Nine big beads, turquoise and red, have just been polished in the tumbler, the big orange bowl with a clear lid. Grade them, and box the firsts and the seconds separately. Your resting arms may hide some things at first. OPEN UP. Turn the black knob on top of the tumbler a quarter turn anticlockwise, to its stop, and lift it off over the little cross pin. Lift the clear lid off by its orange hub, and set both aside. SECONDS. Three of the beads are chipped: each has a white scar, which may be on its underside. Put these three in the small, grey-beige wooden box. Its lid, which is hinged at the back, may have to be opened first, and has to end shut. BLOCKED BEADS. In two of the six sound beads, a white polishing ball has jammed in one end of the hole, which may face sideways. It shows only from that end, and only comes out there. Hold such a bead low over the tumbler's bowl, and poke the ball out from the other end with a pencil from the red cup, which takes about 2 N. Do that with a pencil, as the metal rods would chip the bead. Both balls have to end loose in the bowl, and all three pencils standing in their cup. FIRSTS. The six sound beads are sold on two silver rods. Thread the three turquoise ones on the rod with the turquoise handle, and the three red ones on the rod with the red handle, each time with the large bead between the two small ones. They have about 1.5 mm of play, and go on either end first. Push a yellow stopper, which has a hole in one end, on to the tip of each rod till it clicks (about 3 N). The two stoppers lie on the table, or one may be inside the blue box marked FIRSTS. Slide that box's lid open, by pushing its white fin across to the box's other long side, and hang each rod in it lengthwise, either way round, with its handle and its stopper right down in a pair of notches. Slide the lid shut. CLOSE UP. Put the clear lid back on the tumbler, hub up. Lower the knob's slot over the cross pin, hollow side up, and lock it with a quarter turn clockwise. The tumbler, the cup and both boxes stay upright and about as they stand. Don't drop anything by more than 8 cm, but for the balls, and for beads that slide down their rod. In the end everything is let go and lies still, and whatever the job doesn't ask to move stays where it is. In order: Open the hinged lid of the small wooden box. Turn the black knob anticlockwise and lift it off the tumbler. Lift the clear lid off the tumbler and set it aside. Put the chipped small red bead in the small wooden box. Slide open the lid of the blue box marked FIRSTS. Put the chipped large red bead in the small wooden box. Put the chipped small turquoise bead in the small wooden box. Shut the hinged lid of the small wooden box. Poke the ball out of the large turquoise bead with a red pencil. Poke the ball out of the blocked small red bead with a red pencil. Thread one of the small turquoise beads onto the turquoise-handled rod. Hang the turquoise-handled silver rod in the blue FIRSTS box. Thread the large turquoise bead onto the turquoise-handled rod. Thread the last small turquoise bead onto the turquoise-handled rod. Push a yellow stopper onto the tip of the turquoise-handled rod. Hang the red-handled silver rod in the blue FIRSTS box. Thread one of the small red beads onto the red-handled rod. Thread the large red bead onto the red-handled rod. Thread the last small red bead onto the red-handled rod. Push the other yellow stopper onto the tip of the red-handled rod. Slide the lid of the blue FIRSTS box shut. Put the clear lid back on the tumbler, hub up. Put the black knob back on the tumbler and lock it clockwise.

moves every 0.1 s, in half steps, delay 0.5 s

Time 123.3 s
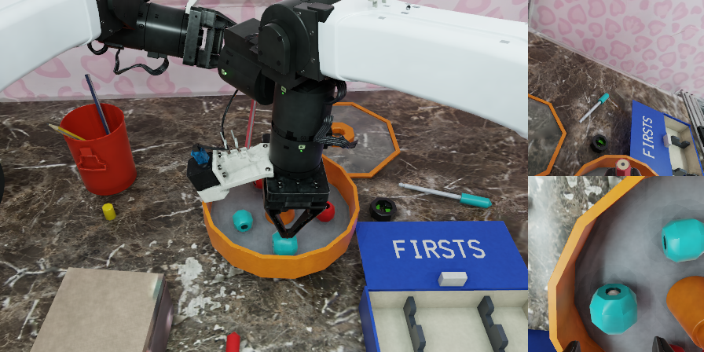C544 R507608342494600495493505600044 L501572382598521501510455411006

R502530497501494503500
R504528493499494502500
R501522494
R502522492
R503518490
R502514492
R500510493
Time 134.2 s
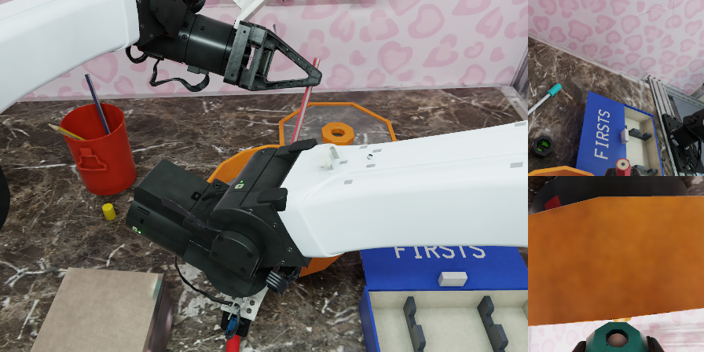C544 R503607343517562576405490530034 L515570364596524485499448414006

R507486509
R507486509
R506486510
R506484510
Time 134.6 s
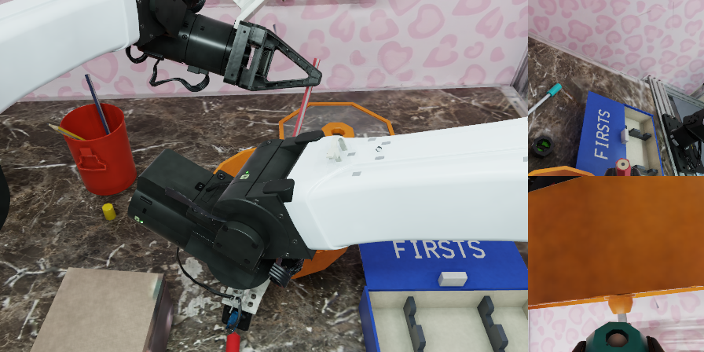C544 R504605344517562577405489530034 L515570364596524485499448414006

R506484510
R506482513
R506482513
R506482510
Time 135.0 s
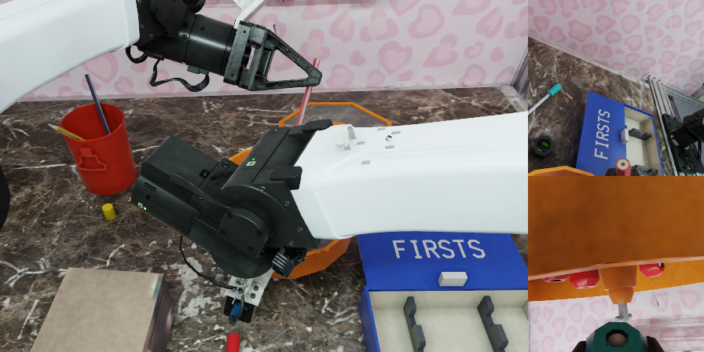C544 R504603345517562577405489530034 L515570364596524485499448414006

R506482510506504501490
R506482510506504501490
R506482510508504502490
R505482512508504502490
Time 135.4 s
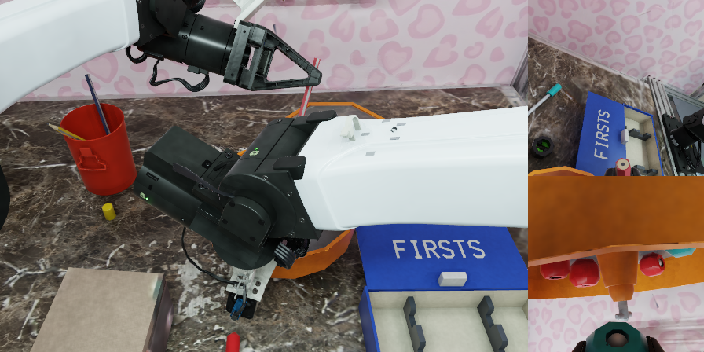C544 R504602345516564575405490529034 L515570364596524484499449414006

R506484510508504502490
R506484510506504501490
R507484509506504501490
R505486507506502501490
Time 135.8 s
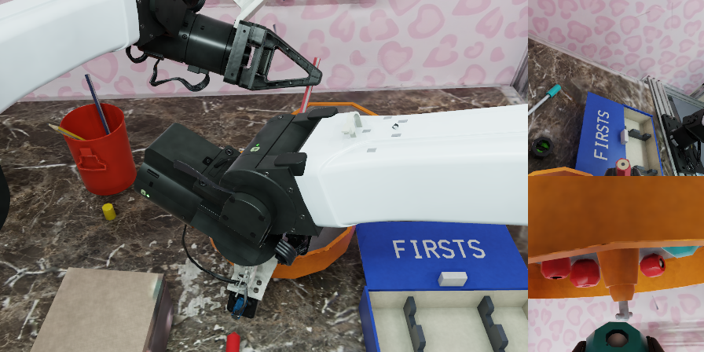C544 R505602345516564575405491529034 L515570364596524484499449414006

R504492505
R498508496
R495522493495498497490
R493526491493496496490
R495526493493498496490
R497524494493498496490
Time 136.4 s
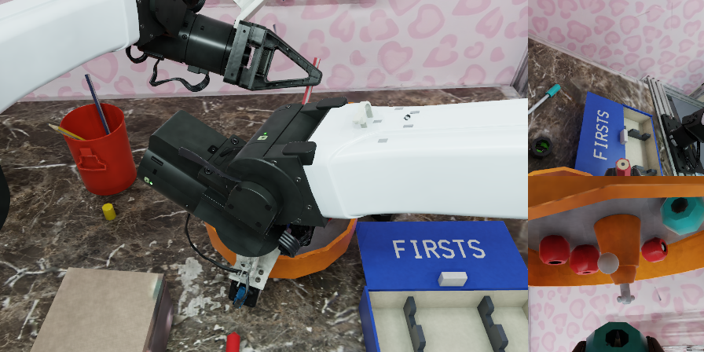C544 R506598347517561577406488531034 L515570364596524484499448415006

R497524494493498496490
R499522495493498496490
R499520495495498497490
R499514495
R500510496
R500506496
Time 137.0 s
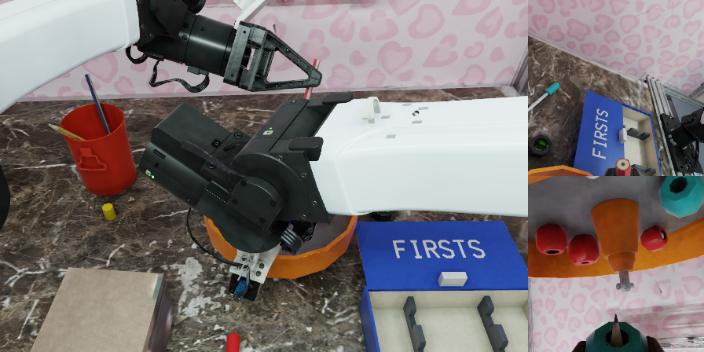C544 R506597348517560578406487531034 L515571363596524484499447415006

R501504498
hold
hold
hold
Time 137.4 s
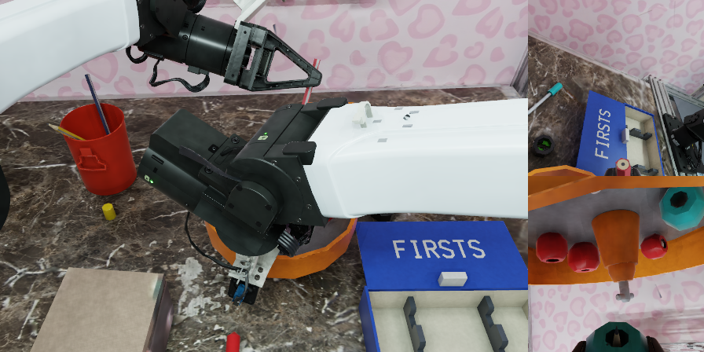C544 R506599347517561577406488531034 L515571364596525485500448414006

R493512491501500503490 L501498498
R489524484502502504490
R485534478
R484538477501502503490
R489520487
R493504496504504505490
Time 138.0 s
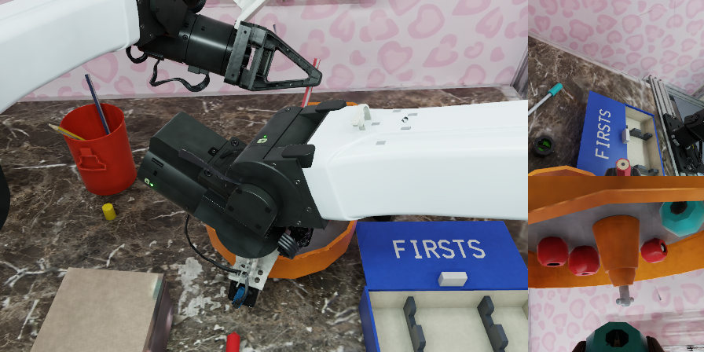C544 R505600347517562577405488530034 L515571364596524485500449414006

R491504495506504506490
R488514488506502506490
R495518485501502503490 L499498497
R504514486497504501490 L499500497497500501494
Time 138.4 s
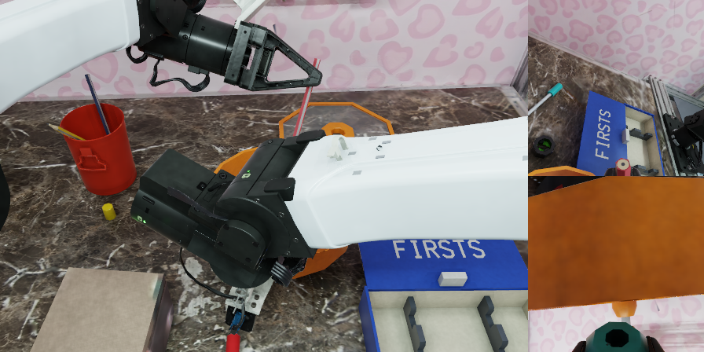C544 R504606343517563576405491529034 L515571364596524485500449414006

R517498491482518508490 L477490503493496500494
R528490488468530516490 L455480509488490500494
R528474491452544527490 L422464515481482501494
R529462494445554535490 L394448519477476500494
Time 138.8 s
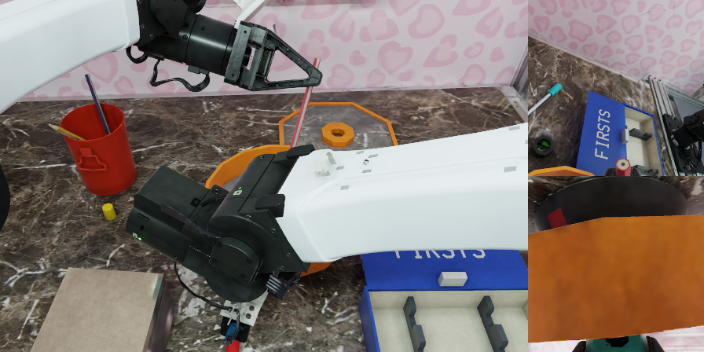C544 R503609341517563576405490529034 L515571364596524485499448414006

R527462493440556539490 L375424512479472500494
R527472486438556538490 L373404500483474497494
R523484481436554539490 L390400482489478496494
R517488482435554540490 L407404473491480495494
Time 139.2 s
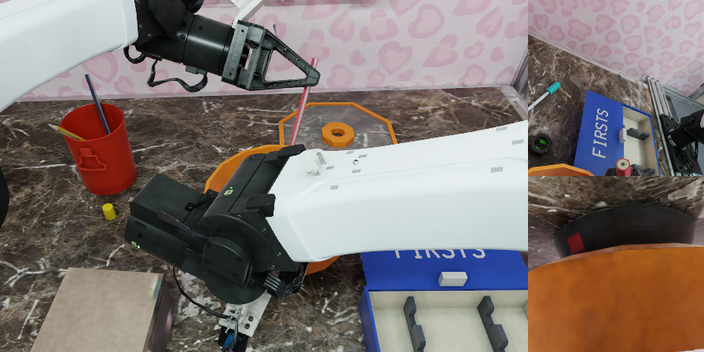C544 R504611339520571568407491537034 L513571365596524485501445416006

R515492486438554542490 L431416467496484495494
R511494490440554544490 L450428463499486497494
R507498495446548540490 L475448448498488499494
R502500501453542537490 L492460438498488499494
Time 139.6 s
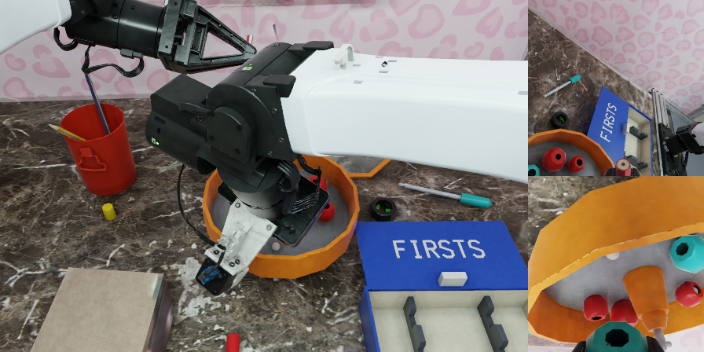C544 R507604342518589542424486563034 L494565370597523498514436425006

R495510504467532532490 L503468428500490500494
R491516507479524525490 L510466427504490500494
R485532503489514519490 L509470449508494502494
R479552500495506513490 L504478474508494502494
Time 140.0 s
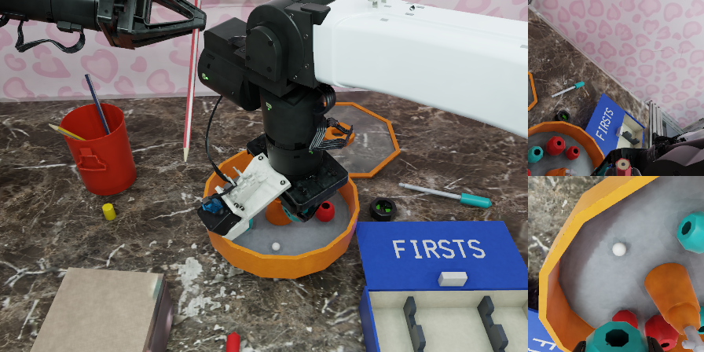C544 R511604345508599512447494584034 L483556368597521506519433428006

R484562491496504507490 L497486498510494503494
R488558488495504504490 L495494501507494504494
R486532492497502505490 L496492500507494504494
R483512497499502506490 L496492500507494504494
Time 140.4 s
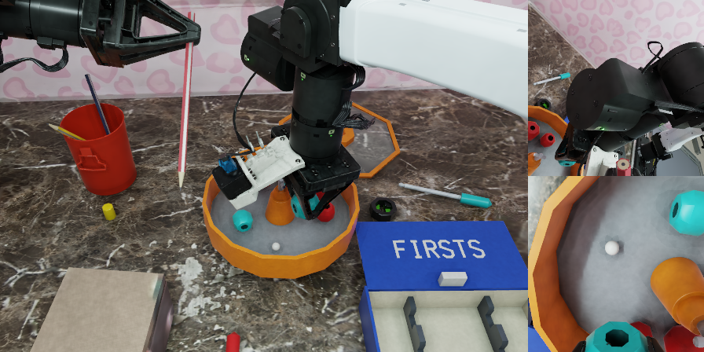C544 R513607347496600497462501592034 L483554356598520507520429433006

R483498502500502507490 L496492500507494504494
R483496502499502509490 L497490498507496504494
R483496502500502507490 L498488496505496503494
R483496502500502507490 L498490496
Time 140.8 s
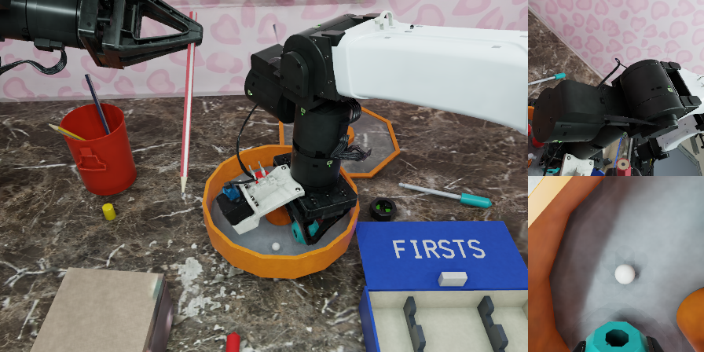C544 R514618345497600493463506593034 L484552354598520507519429432006

R483496502500502507490 L498494499
R483496502500502507490
R483496502499502509490
R485496503500502507490
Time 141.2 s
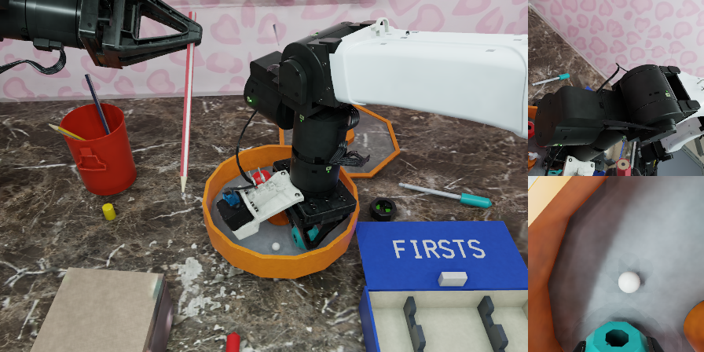C544 R514619345498600493463506593034 L484552354597521509522430432006

R488496497499502506514
R498496492496500502511
R513472489495502497508
R524448491492502493500
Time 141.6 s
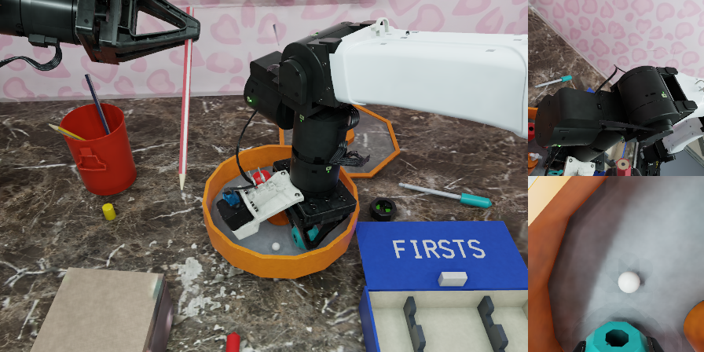C544 R514619345498600493463506593034 L483551354597522511523432431006

R525428496494506494500
R525420501496508495500
R537436503493520496500
R552448510491534495500
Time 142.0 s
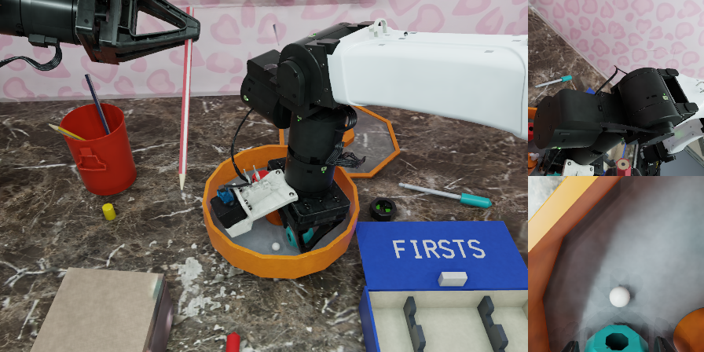C544 R511619345494600493463504593045 L483551354597522511523432431006

R564460517490550497500
R567462523490560497500
R556466523492566498492
R541464524495568501492
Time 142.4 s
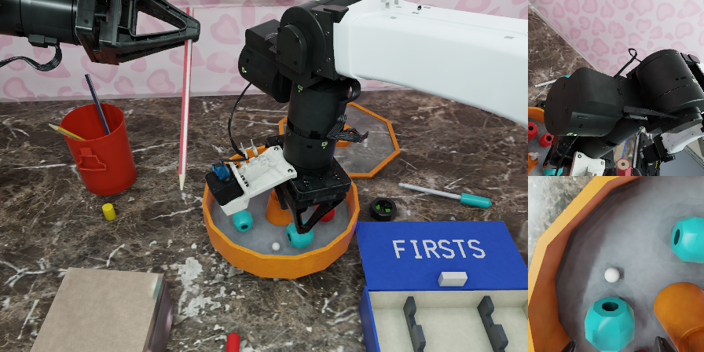C544 R510609346492599494464503593045 L483551354597522511523431431006

R527470521495568501495
R519476518495570501500
R512480519495570501500
R509486519493570500500
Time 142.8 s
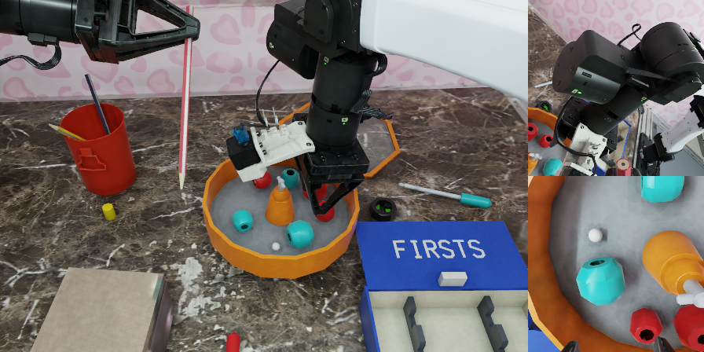C544 R517605350491599493487506599043 L483551354597522511523432431006

R506492522493572500500
R504494525492572502500
R504496525492572502500
R503494527495572501500
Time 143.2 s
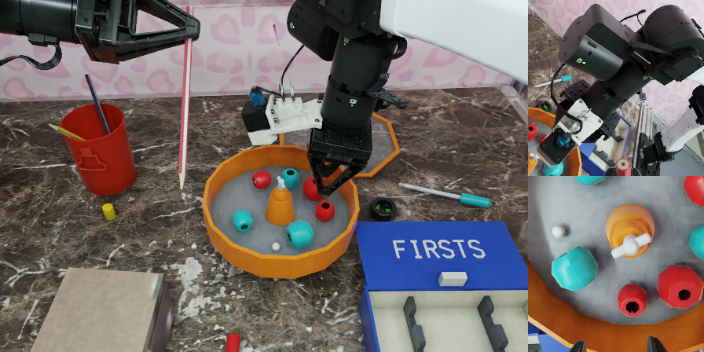C544 R520602354487599495519508598037 L483551354597522511523431431006

R504494528496572502500
R502494529496572502500
R502494532496572502500
R502494532497572501500
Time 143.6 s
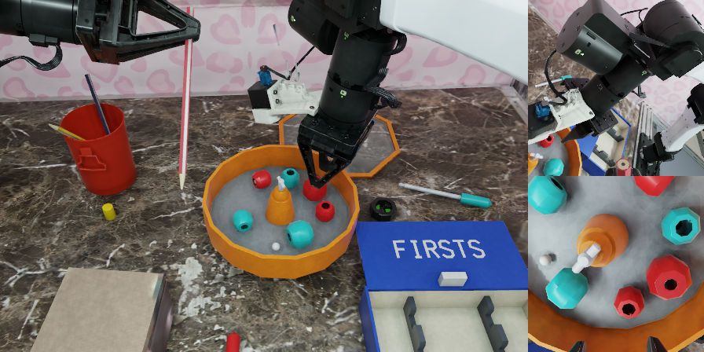C544 R519602357484599496549512586037 L483551354597522511523431431006

R502496532497572501500
R503494530497570501500
R502494532497570501500
R504494533498570499500
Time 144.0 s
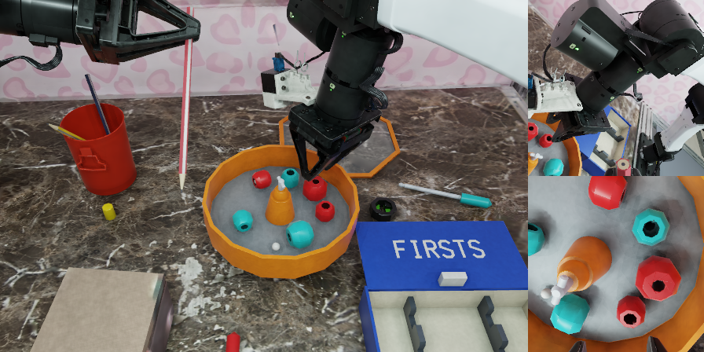C544 R517602359482598498574515565037 L483551354597522511523431431006

R506494534498572499500
R509496533498572496500
R509496533498572496500
R510496531498572496500
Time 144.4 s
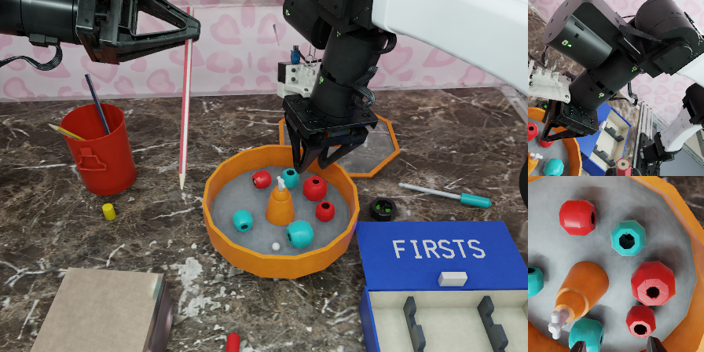C544 R515603362481598501591518537037 L483551354597522511523431431006

R512496528499572495500
R512496528499572495500
R509496528499572495500
R510498527497572494500
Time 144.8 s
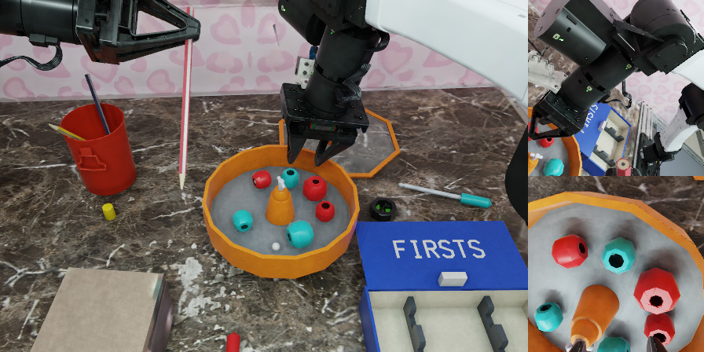C544 R513603366479598503598521505037 L483551354597522511523431431006

R509500524498572492500
R508502521496572491500
R504504516496572491500
R500506512498574492500
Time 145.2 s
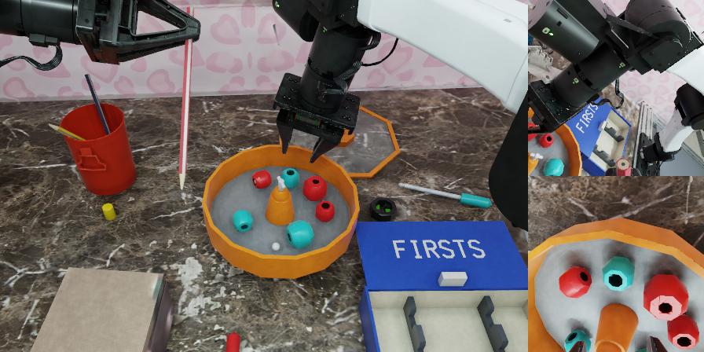C544 R512603370479598508592522469037 L483551354597522511523431431006

R493512500498574492500
R482514494498572492500
R471516490500560493500
R468520488500548493500
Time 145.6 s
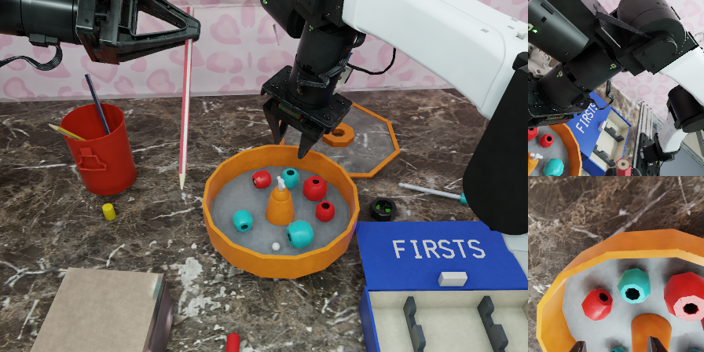C544 R509604373481598511580522443037 L483551354597522511523431431006

R489514491501532491500
R510504503503522490500
R526496511504516489500
R529494514507510488500
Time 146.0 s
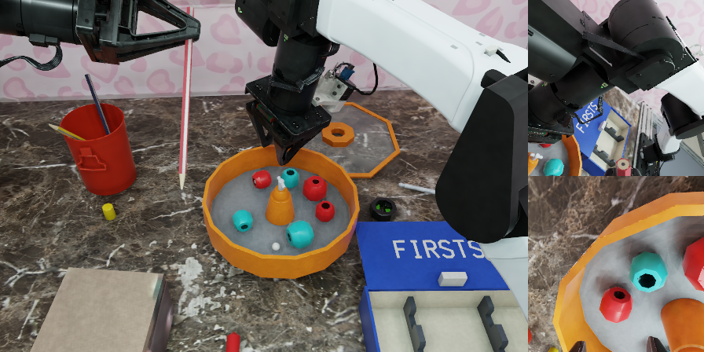C544 R503606372484598512558520421037 L483551354597522511523431431006

R530494515507508488500
R531496514505506487500
R526496511504504489500
R521498508504502493500
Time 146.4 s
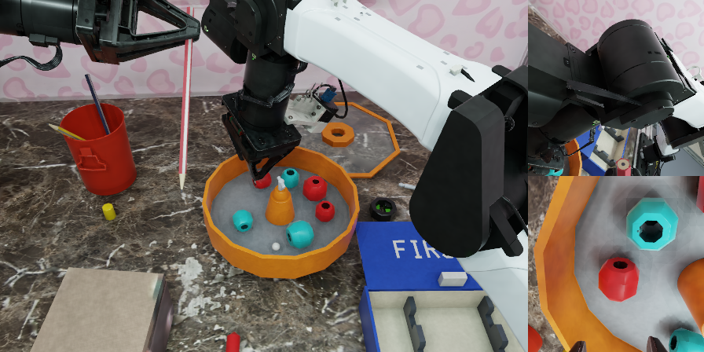C544 R496609368485598511547517413037 L483551354597522511523431431006

R514502504501502494500
R507504500
R499490502
R497492501
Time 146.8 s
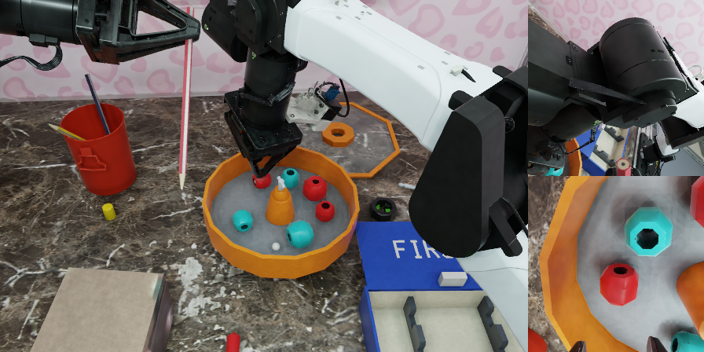C544 R497608369487598514545518412037 L483551354597522511523431431006

R496494500
R497496498
R497496498
hold
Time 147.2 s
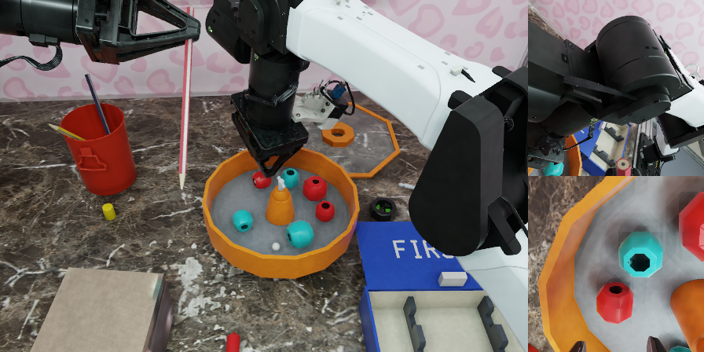C544 R500609370491599514544517412037 L483551354597522511523431431006

hold
R500512504501502503500
R500526512
R503534511
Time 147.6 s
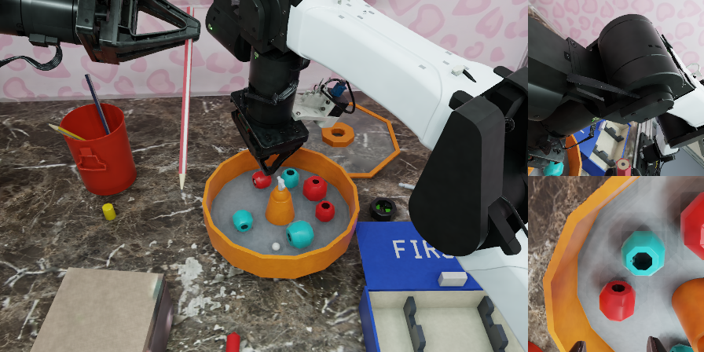C544 R500609370491598515544517412037 L483551354597522511523431431006

R499520513504504505500
R497510512506502506500
R495492513509502508500
R498492508506502506500
R498492508506502506500
R497492510506502506500
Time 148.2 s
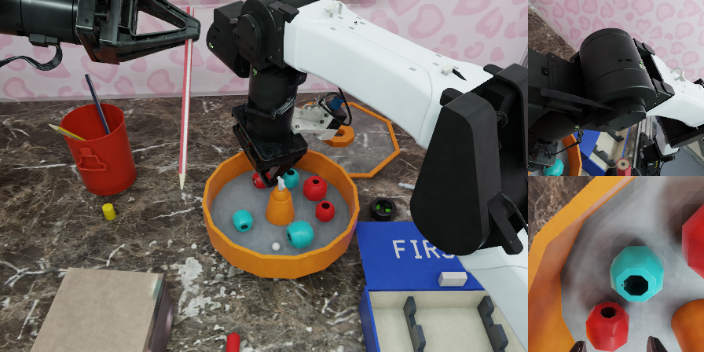C544 R501616370494599512544514411037 L483551354597522511523431431006

R498498508504502505500
R498496508504502505500
R499492506504502505500
R501492503
